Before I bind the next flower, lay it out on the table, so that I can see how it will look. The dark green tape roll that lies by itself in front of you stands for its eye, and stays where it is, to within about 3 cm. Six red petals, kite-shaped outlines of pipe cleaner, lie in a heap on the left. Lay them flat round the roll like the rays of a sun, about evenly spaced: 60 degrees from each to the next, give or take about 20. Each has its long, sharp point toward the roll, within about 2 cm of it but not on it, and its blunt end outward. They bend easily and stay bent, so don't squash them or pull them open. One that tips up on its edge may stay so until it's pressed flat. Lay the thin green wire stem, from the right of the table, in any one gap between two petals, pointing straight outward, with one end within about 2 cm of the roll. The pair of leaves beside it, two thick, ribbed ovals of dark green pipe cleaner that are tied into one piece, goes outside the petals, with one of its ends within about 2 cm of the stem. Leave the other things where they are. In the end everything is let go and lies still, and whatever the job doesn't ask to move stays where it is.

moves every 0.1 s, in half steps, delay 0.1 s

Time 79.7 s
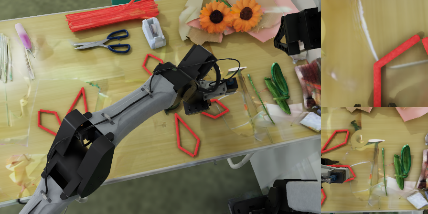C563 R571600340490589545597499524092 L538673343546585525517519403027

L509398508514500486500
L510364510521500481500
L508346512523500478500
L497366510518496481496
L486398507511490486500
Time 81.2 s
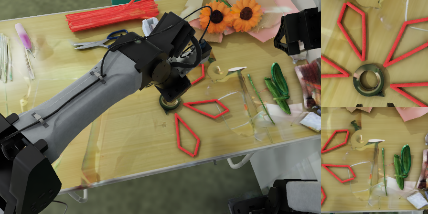C563 R571600340490589545597499524092 L514644337533588533561507421024

L420476499484444497500
L420478499484444497500
L422482498484446497500
L422484498484446497500
L420488497484446497500
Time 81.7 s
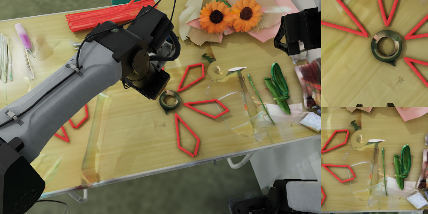C563 R571600340490589545597499524092 L499643335520594527583498444024

L420492497486446499500
L421496495484448500500
L421498495484448500500
L423502496484448500500
L424504495484448500500
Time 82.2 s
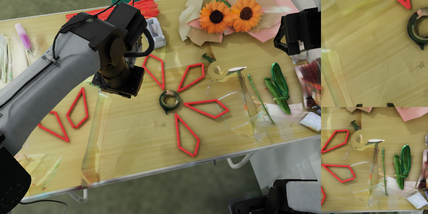C563 R571600340490589545597499524092 L483645332510598517596495474024

L424506495484448500500
L425506493484448500500
L427508492484448500500
L431512490484448500500
L439520492487456500500
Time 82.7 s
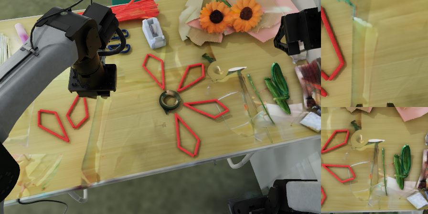C563 R571600340490589545597499524092 L467649330503600505600497507024

L447526493488462498500
L458536494494474498500
L466540498500484497500
L476534501503492497500
L482524503505496497500
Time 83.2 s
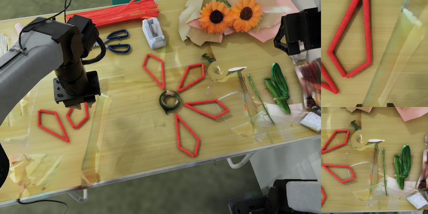C563 R571600340490589545597499524092 L457658328501600496597501525024

L486516507505498497500
L489510507507500498500
L491508508507500498500
L491508508507502498500
L490506510507502498500
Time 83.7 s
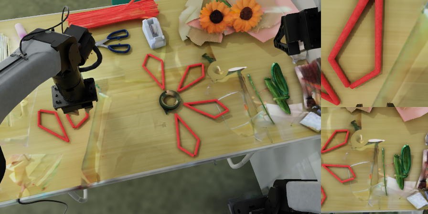C563 R571600340490589545597499524092 L455663327501600495596501527024

L490504510507502498500
L491504511508502496500
L494500511508500496500
L495494509507500498500
L498490512507502498500
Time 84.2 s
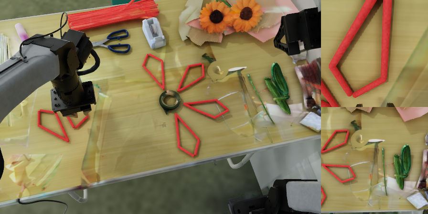C563 R571600340490589545597499524092 L453666326501600495596501527024

L498490512507502498500
L498488512507502498500
L498488512507502498500
L500490510507500498500
L499494507
hold
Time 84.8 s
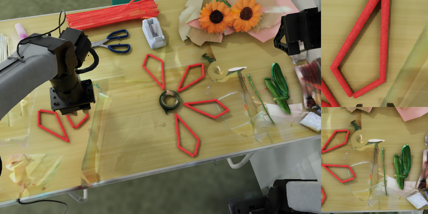C563 R571600340490589545597499524092 L453665328502600498596499527024

hold
hold
hold
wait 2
L502516504
L504530508
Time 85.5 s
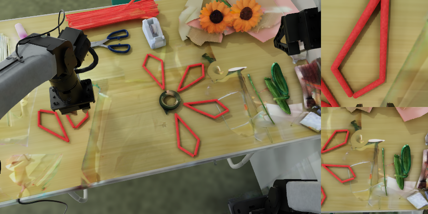C563 R571600340490589545597499524092 L453665328502600499596498527024

L502528504
L503536500
L503542500493500502500
L503548500492500504500
L501552496490500502500
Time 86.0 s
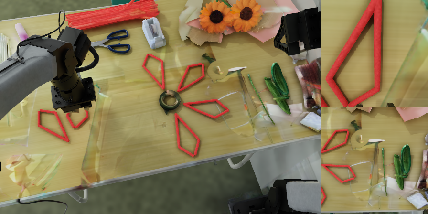C563 R571600340490589545597499524092 L454666331503600503596496527024

L503552497489500504500
L503548497489500504500
L503548503490500502500
L505542507493500502500
L505534507
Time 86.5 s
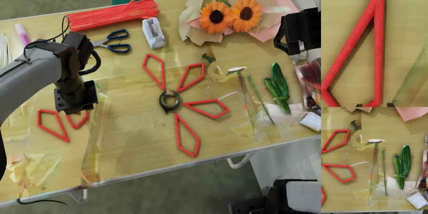C563 R571600340490589545597499524092 L454671331502600501596498527023

L503528505
L503524505
L505522504
L505522504
L505522504
L503518505
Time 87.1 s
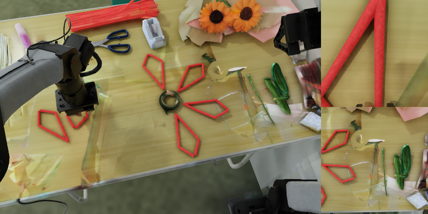C563 R571600340490589545597499524092 L454673331502600499596498527023

L503508505
L503504503
L503504500
L503504500
hold
hold
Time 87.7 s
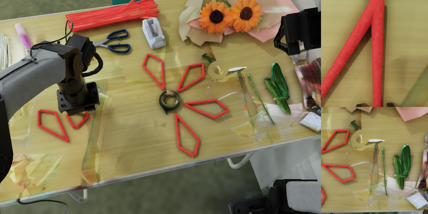C563 R571600340490589545597499524092 L454674332502600499596499527023

L500504497
hold
L500504497
L498504499
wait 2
L500504497500500500482
L500502497500500500482
L501502496497500500493
L501504493
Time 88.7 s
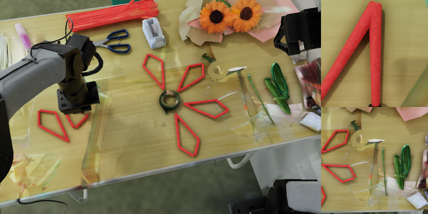C563 R571600340490589545597499524092 L454674332501600500596499527002

L499502494
L499502494
L501490498501500498500
L503478503505500497500
L503464505510500498500
L504450508513500497500
L504428511518500494500
L506406515523500493500
L503408515523500493500
L503422513521500496500
L501442508515500497500
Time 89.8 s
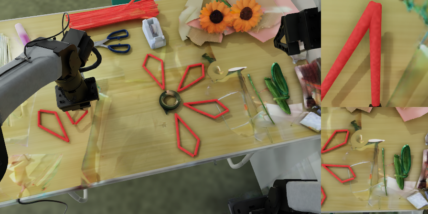C563 R571600340490589545597499524092 L454669334503600505596495527002

L499452504511500499500
L499454504511500499500
L499452504513500497500
L501456506511500499500
L499468502508500499500
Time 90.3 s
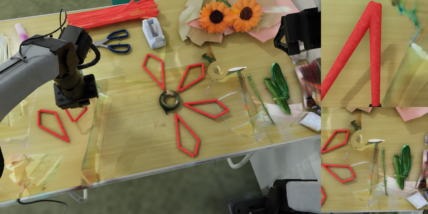C563 R571600340490589545597499524092 L455666334504600508596494527002

L497488500
hold
L498504496
hold
hold
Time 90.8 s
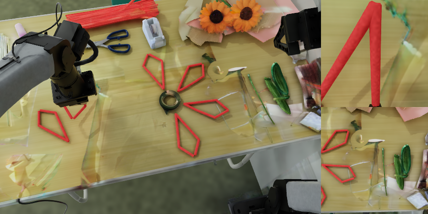C563 R571600340490589545597499524092 L455663334505599511596492527002

hold
L526492490500512500500
L553482479502522501500
L551482482503520500500
L559476481506524499500
L562474478506526499500
L568474473504528501500
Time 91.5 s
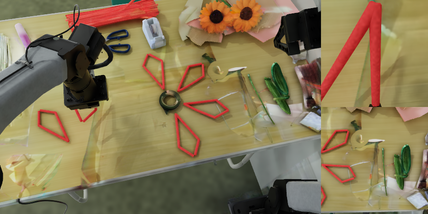C563 R571600340490589545597499524092 L464661331506599511598492517002

L581476471506534499500
L580476475507536498500
L572474481508534499500
L576474482510538498500
L582474485511540496500
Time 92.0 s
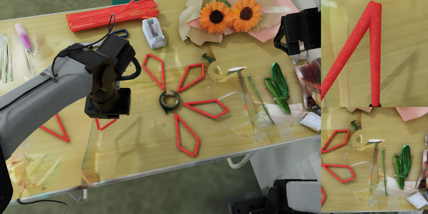C563 R571600340490589545597499524092 L479659322507599509600493496002

L569476492511534496500
L570484490510534498500
L575494487510536498500
L570498490507532498500
L559526491500526503500
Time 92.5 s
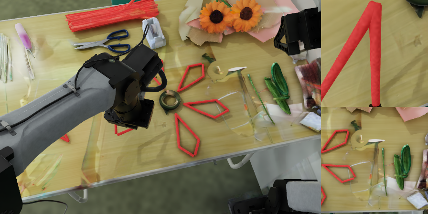C563 R571600340490589545597499524092 L492657316510599510596493474002

L544550500495520506500
L527558502492512509500
L515560504490508510500
L511550506494506508500
L509548508494506508500
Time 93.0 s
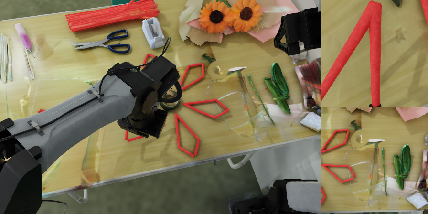C563 R571600340490589545597499524092 L497663313508600506594495466002

L508546506494506508500
L509542508495504506500
L511536509496504505500
L510532510496504505500
L511532512496504505500
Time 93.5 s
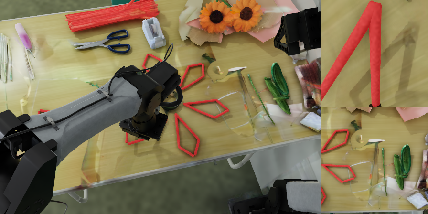C563 R571600340490589545597499524092 L497668313505600502594496466002

L511534512496504505500
L510536510496504505500
L509530508496504505500
L509524508497504503500
L508520509
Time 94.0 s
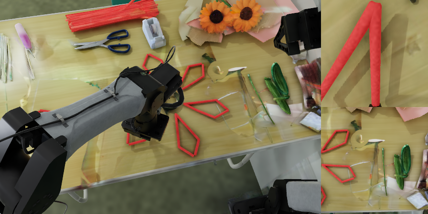C563 R571600340490589545597499524092 L497671313503600500594497466002

L508518509
L509518508
L509518508
L506516505
L505510504
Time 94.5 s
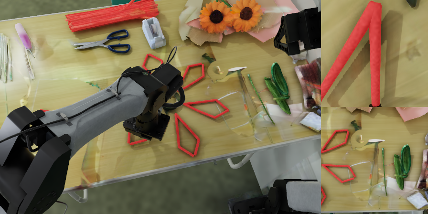C563 R571600340490589545597499524092 L498673314502600499594497465002

L503504503
hold
hold
hold
hold
L499500502500500500526
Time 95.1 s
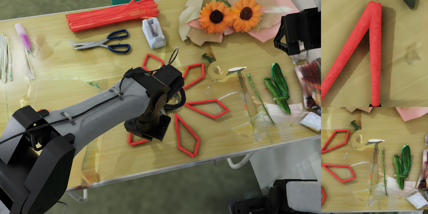C563 R571600340490589545597499524092 L498674314502600499593498464002

L499500502500500500526
L499500502500500500513
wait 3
L502482504504500498500
L505464507508500494500
L507436511513500490500
L508408512518500484500
L509378515525500479500
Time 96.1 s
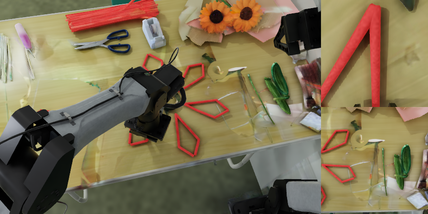C563 R571600340490589545597499524092 L499672314503600500593498464027

L504362514529500474500
L485386506522512482495
L469420500512526492495
L445454494504538501500
L431468493502546504500
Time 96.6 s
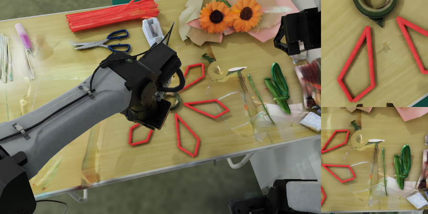C563 R571600340490589545597499524092 L498654317513598513590494456023

L428464490503552503500
L428458487503556503500
L430458484502558501500
L430464484502560501500
L431470483502560501500
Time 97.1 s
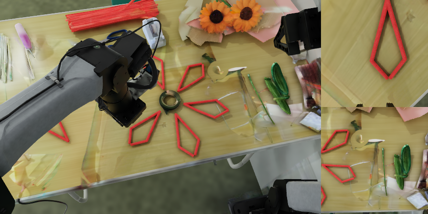C563 R571600340490589545597499524092 L484650317510599508573498432023

L431472483503560500500
L433474481502560501500
L433476481502560501500
L433480481502560501500
L433484481502560501500
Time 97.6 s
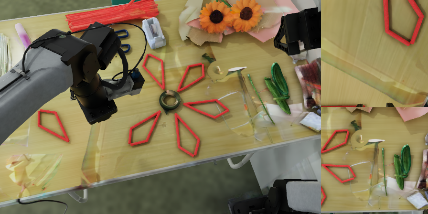C563 R571600340490589545597499524092 L469648318508600504546500411023

L433486481502560501500
L433490481502560501500
L431492480502560501500
L428496480503560503500
L428498480502560504500
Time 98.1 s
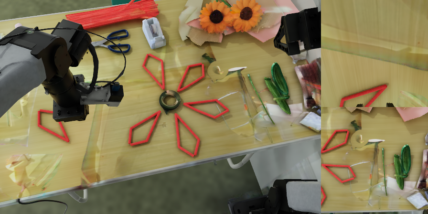C563 R571600340490589545597499524092 L455649317505600501513500401023

L430500481503560505500
L431502483503560505500
L430504481503560505500
L433508487505558504500
L438512488505558504500
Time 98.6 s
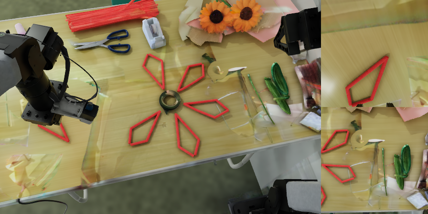C563 R571600340490589545597499524092 L441652316501600498478498402023

L445524488503546503500
L453530488504532501500
L462528487503520500500
L471524484503512500500
L479520488504508498500
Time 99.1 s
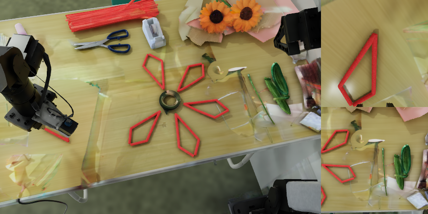C563 R571600340490589545597499524092 L431659316498600498457498410023

L486518486
L487514487
L490512487
L490514487
L490514487
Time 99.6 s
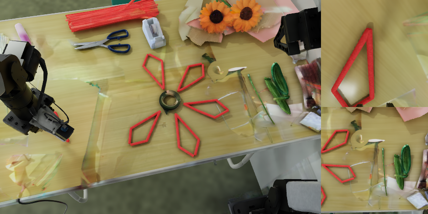C563 R571600340490589545597499524092 L428663316498600500454499411023

L490516487
L492512488
L494510485
L496506486
L496506486
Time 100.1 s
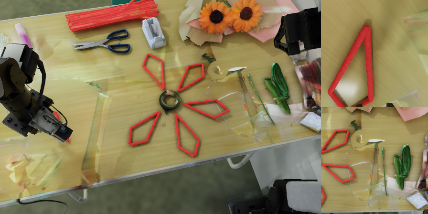C563 R571600340490589545597499524092 L427664316498600501453500411023

L497506487
L497506487
L499502489
L501498496
L503494500
L503490503
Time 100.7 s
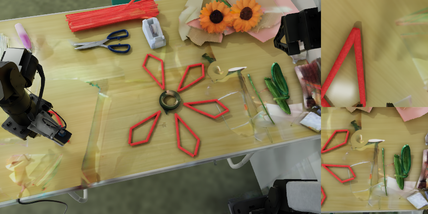C563 R571600340490589545597499524092 L426666314498600498454498411023

L504492501
L503494500
hold
hold
hold
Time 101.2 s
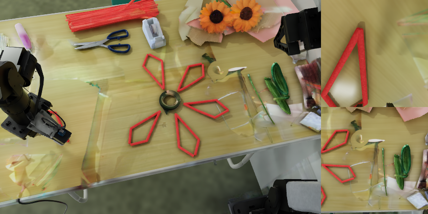C563 R571600340490589545597499524092 L427665314499600500454500411023

hold
L499516504
L501530508
L501528506
L499536502493500499500
L499542502492500501500
L499546502490500500500
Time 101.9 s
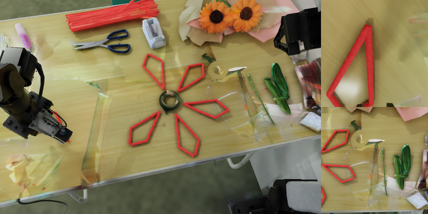C563 R571600340490589545597499524092 L427667317500600504454503411023

L500544497490500500500
L500540500492500501500
L499538502492500501500
L500540503492500501500
L500536503492500501500
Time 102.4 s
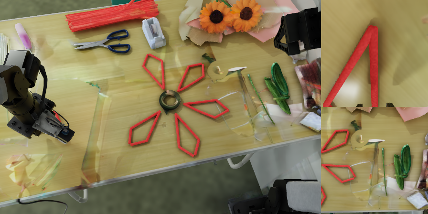C563 R571600340490589545597499524092 L427671318500600503454502411023

L499530502493500502500
L499524502494500501500
L499520502
L500520500494500501500
L500520500494500501500
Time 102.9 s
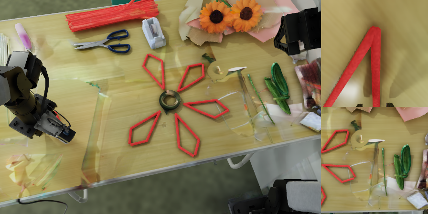C563 R571600340490589545597499524092 L427673318500600502454502411023

L498520499494500501500
L500516500
L500506503
L500504503
L500504503
L499504502
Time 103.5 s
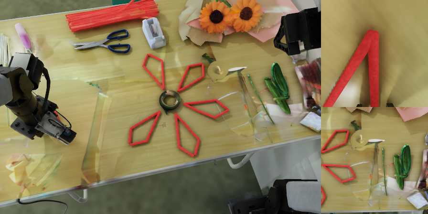C563 R571600340490589545597499524092 L427674318500600500454500411023

L500504500
L500504500
L498504499
L500504497
L500504497
L500504497
L500504497
L500504497
hold
L500502497497500500483
L500502497497500500483
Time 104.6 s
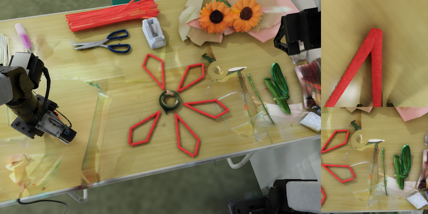C563 R571600340490589545597499524092 L427674319500600500454500411017

L500502497497500500493
L499502494
L499502494
L499502494
L500490500502500501500
L499478504507500501500
L500464510513500500500
L500450513517500501500
L500428516523500501500
L501406521531500500500
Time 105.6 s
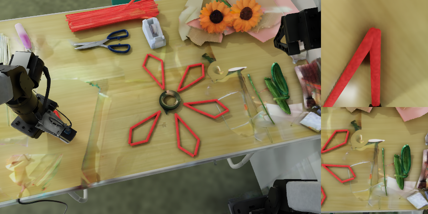C563 R571600340490589545597499524092 L427674319500600501454501411002

L499416517527500502500
L500440510520500501500
L499462504512500502500
L500468503510500500500
L500468503510500500500
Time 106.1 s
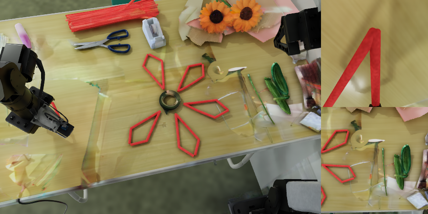C563 R571600340490589545597499524092 L427667321500600509454508411002

L500468503510500500500
L500470503510500500500
L500480500
L500494497
hold
